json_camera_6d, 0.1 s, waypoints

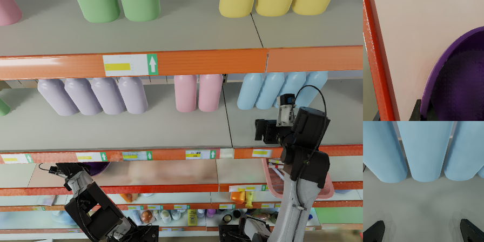R 292 5 689, 0 -36 93, 100 -1 -1, 92. L -466 247 968, -44 20 88, 20 -93 31, 7. Camera 984, -3 -57 -82
{"right": {"position": [0.292, 0.005, 0.689], "rotation": [-0.010, -0.933, -0.359, 1.000, -0.009, -0.006], "gripper": 0.092}, "left": {"position": [-0.466, 0.247, 0.968], "rotation": [-0.876, -0.311, -0.368, 0.201, -0.930, 0.307], "gripper": 0.007}}

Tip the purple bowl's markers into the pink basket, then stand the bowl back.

{"right": {"position": [0.292, 0.005, 0.689], "rotation": [-0.011, -0.933, -0.360, 1.000, -0.009, -0.006], "gripper": 0.092}, "left": {"position": [-0.530, 0.248, 0.956], "rotation": [-0.854, -0.300, -0.425, 0.183, -0.938, 0.294], "gripper": 0.000}}
